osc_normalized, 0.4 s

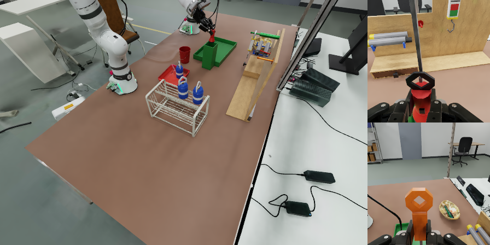R 431 0 569, 17 89 -42, 98 -18 1, 22. L 415 6 272, 83 -11 -54, -13 -99 0, 27. Camera 814 -1087 757, -30 51 -80, 87 50 -1

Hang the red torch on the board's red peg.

[0.055, -0.008, 0.000, 0.000, 0.000, 0.000, 0.99, 0.000, 0.000, 0.000, 0.000, 0.000, 0.000, 0.99]
